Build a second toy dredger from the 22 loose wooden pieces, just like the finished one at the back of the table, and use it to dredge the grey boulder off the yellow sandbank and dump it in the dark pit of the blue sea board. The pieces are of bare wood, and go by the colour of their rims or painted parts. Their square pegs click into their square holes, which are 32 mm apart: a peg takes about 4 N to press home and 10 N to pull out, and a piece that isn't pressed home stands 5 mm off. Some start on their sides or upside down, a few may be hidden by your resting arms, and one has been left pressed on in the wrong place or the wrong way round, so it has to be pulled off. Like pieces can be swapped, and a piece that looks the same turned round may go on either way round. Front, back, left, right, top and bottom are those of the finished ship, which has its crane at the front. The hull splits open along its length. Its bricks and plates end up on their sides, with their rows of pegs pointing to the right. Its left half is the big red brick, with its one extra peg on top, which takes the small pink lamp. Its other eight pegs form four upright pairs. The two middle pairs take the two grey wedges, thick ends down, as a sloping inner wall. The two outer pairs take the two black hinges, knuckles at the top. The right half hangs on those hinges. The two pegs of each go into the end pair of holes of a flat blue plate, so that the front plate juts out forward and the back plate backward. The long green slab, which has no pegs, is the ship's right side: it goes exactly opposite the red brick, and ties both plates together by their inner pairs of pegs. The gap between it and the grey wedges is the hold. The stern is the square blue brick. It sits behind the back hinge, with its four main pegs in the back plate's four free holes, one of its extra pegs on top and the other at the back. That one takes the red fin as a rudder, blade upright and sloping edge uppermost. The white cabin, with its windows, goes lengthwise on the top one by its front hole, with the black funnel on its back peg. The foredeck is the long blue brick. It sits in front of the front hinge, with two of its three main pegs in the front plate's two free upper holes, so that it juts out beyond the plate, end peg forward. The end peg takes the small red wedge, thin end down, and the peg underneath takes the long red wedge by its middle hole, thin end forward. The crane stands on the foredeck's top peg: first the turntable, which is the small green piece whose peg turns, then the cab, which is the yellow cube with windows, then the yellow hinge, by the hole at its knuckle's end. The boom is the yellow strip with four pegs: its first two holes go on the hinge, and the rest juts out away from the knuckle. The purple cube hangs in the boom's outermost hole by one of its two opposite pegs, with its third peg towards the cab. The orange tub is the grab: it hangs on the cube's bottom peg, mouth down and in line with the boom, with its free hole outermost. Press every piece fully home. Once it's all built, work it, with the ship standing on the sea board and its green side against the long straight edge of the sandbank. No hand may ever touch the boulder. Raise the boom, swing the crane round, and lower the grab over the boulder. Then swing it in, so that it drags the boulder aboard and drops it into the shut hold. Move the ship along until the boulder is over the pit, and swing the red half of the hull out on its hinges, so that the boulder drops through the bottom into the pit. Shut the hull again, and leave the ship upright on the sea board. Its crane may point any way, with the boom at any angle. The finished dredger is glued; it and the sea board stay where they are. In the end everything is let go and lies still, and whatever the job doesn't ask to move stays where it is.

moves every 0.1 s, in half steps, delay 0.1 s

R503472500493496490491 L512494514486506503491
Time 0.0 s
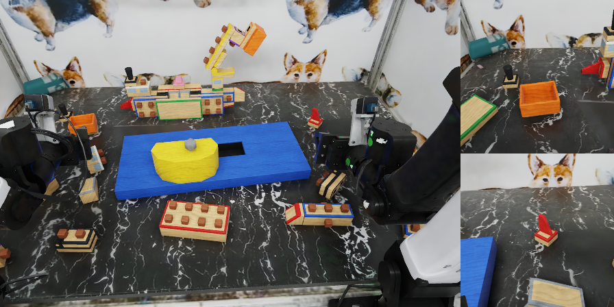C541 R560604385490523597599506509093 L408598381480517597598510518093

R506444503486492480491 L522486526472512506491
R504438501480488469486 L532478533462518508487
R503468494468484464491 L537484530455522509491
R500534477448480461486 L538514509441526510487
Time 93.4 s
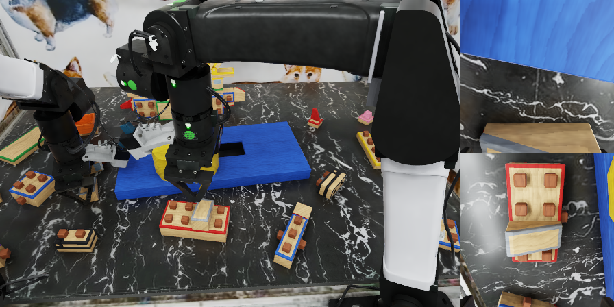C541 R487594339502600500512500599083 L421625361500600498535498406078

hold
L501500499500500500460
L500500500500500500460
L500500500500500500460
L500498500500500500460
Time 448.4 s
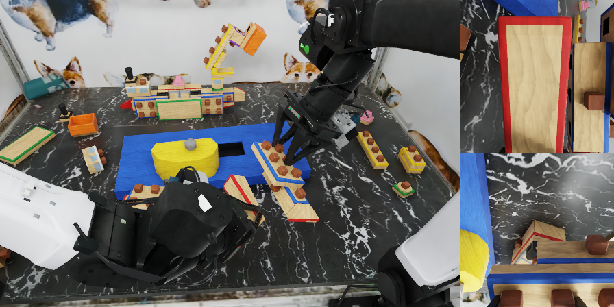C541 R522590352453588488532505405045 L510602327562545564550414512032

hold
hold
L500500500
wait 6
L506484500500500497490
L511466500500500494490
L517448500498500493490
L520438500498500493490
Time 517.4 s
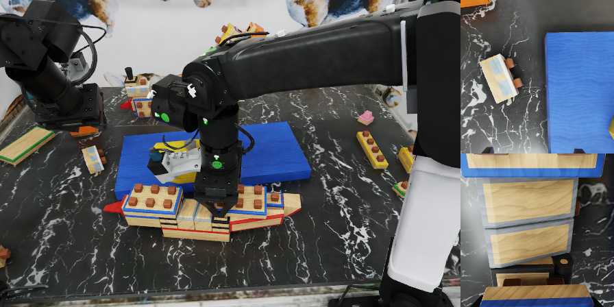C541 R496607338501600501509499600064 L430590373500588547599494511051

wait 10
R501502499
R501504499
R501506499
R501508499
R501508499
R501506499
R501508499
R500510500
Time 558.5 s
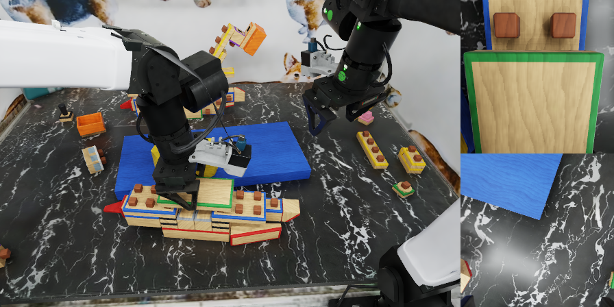C541 R547583364494599516589498546082 L485602339519598498491500400064

L500504500
L500508500
L500510500
L500510500
L500510500
L499510499
L499514499
L499514499
L499516499
L499516499
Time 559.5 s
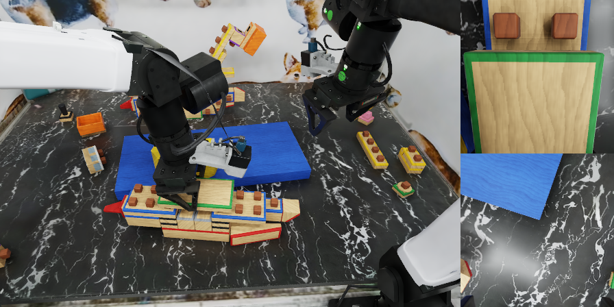C541 R547583364494599516589498546082 L485603339519598498491500400064

L497514497
L497514497
L496514496
L496514496
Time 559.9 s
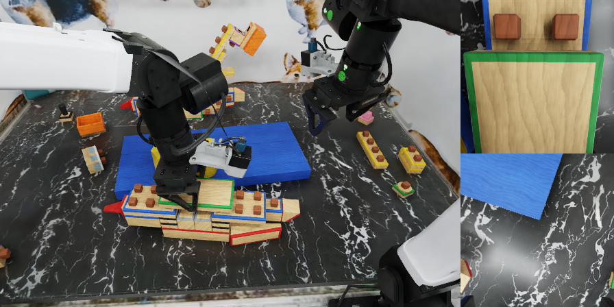C541 R547583364494599516589498546082 L486603339520598499491500400064

L496514496
L496514496
L496514496
L496514496
L496514496
L496514496
L496514496
L496514496
L496500496
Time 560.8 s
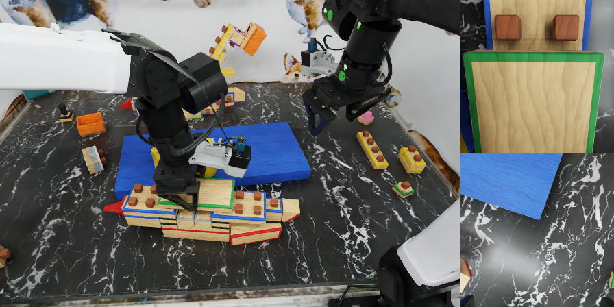C541 R547583364494599516589498546082 L486603339520598499491501400064

L496486496
L497486497
L499486499
L501488501
L503488503
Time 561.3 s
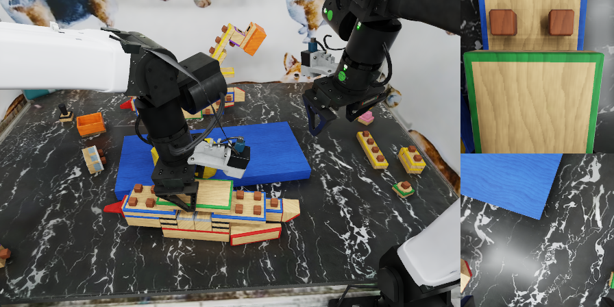C541 R547583364494599516589498546082 L485602339519598498491500400064

L504488504
L504488504
L504488504
L504488504
L504488504
L504488504
L504488504
L504490504
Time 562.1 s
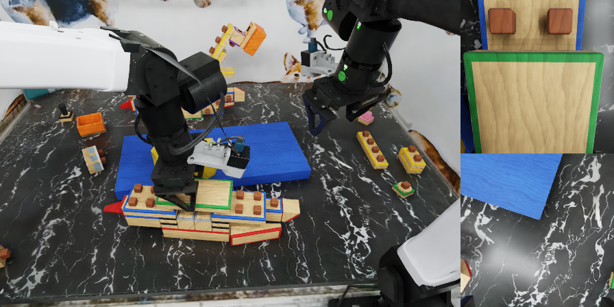C541 R547583364494599516589498546082 L485601339519598498491500400064

L503496503
hold
hold
hold
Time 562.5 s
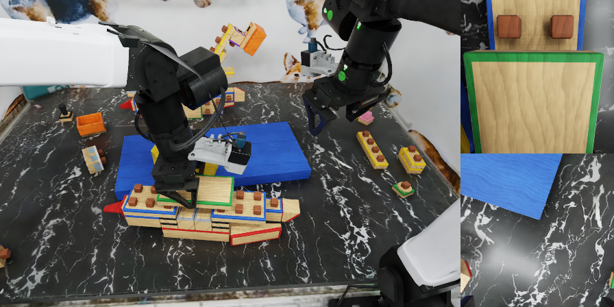C541 R547583364494599516589498546082 L485601339519598498491500400064

L497502500497500500490
L493500502497498497490
L494506500
L496512499
L496514499
L496512499
L499508499
L499506499
L499506499
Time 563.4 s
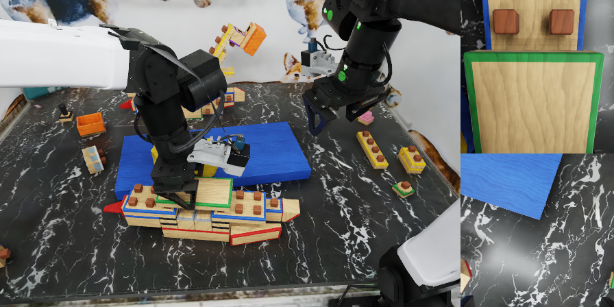C541 R547583364494599516589498546082 L485601339519598498492500400064

L499506499
L497506497
L497506497
L497506497
L499506499
L497506497
L499504499
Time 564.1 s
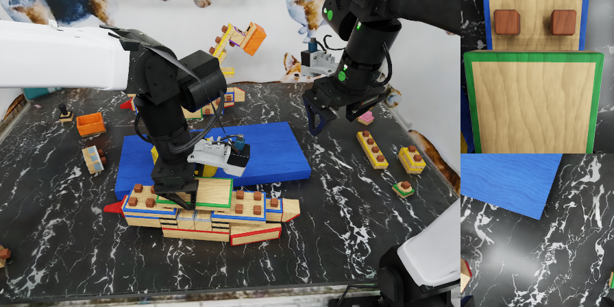C541 R547583364494599516589498546082 L485602339519598498492500400064

hold
hold
hold
L499504499
L496508499
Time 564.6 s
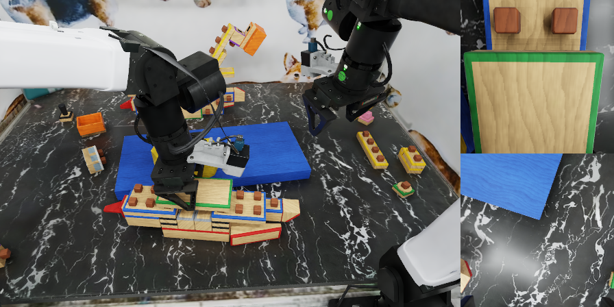C541 R547583364494599516589498546082 L484602339519598498492499400064

L499506499
hold
hold
hold
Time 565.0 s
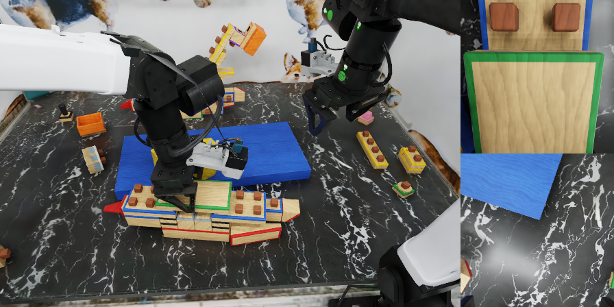C541 R547583364494599516589498546082 L484604339520598497492499400064

L499500499
L499502499
L499504499
L499504499
L499504499
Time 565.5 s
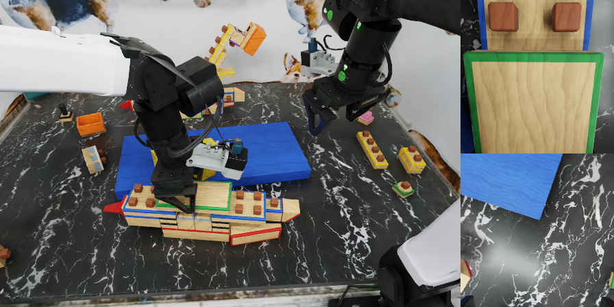C541 R547583364494599516589498546082 L484604339521598498492499400064

L499504499
L499504499
L497504497
L499504499
L497504497
L499504499
L499504499
L499504499
L499504499
L499504499
L499504499
L499504499
L499504499
L499504499
L499504499
L499504499
L499504499
L481524490492500511490
L470542485489500520490
L460554481486500526490
L460554481486500526490
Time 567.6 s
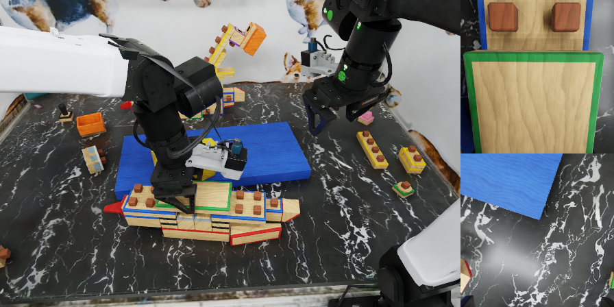C541 R547583364494599516589498546082 L484604339521598497491499400064

L451562475484500531490
L444570471482500536490
L439574469479500539490
L439574469479500539490
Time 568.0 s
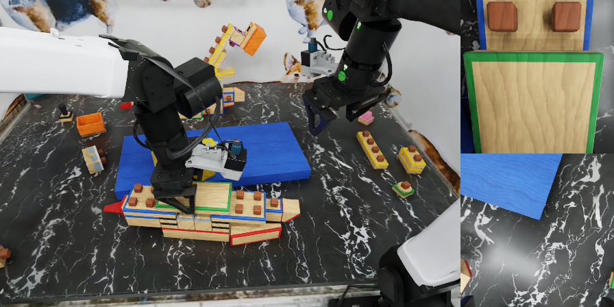C541 R547583364494599516589498546082 L484605339522598497491499400064

L436576466480500541490
L431578464478500543490
L427580463478500546490
L426582462478500546490
L422586460477500550490
L420586459477500550490
L420586459477500550490
L420586459477500550490
L420586459477500550490
L420586459477500550490
L420584459477500550490
L420584459477500550490
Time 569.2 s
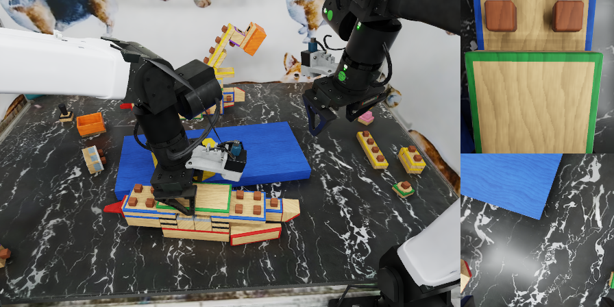C541 R547583364494599516589498546082 L484605339522598496491498400064

L500500500500500500490
L500500500
L499500499
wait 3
L497502500500500503520
L497502500500500503520
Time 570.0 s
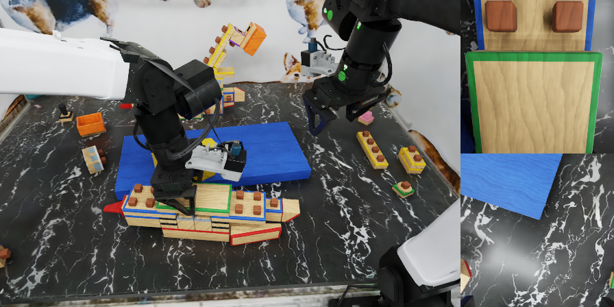C541 R547583364494599516589498546082 L484606339522598496491498400073

L497502500500500503519
hold
L503496503
L501496501
L500496503
L501496501
L501496501
L501496501
L501496501
L501496504
L503496503
L503496503
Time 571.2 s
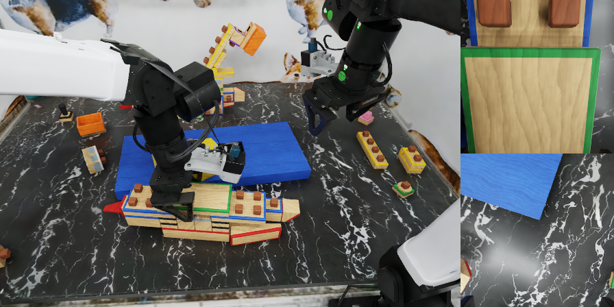C541 R547583364494599516589498546082 L484606338521598496491497400083

L503496506
L504496504
L504496504
L504496504
L504496504
L504496504
L503498506
L500500503
hold
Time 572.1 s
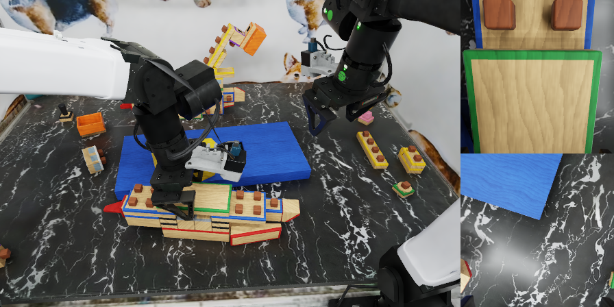C541 R547583364494599516589498546082 L484606339521598496491498400083

hold
L496482501
L490462502
L487446502
L483440500
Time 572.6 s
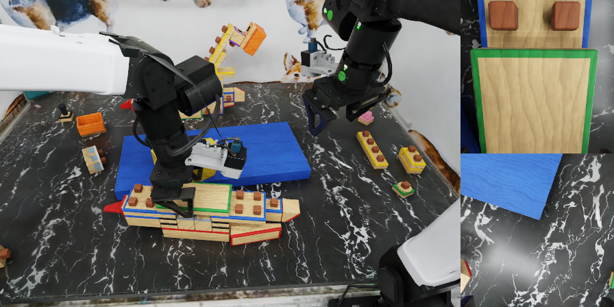C541 R547583364494599516589498546082 L484602339521598496491498400083

R477494495501488501500 L461442515500488500500
R456488491503476506500 L441442529500474500500
R455486489504474507500 L443450531500474500500
R440486487507466510500 L438452532503468500500
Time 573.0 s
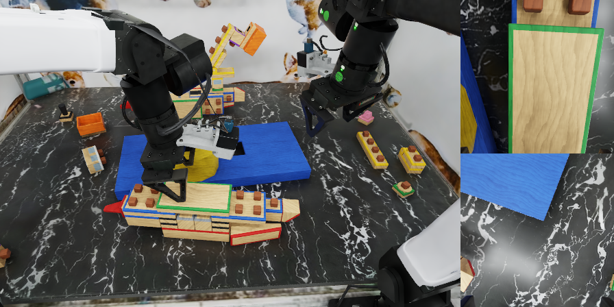C541 R543583363493599516586498552082 L478595344521598497500497400083

R430488483510460513500 L436458532503462500500
R439490486509466511500 L445466525501468499500
R435496481509464514505 L440466528503462500500
R432506479507460515505 L435466529504460499500
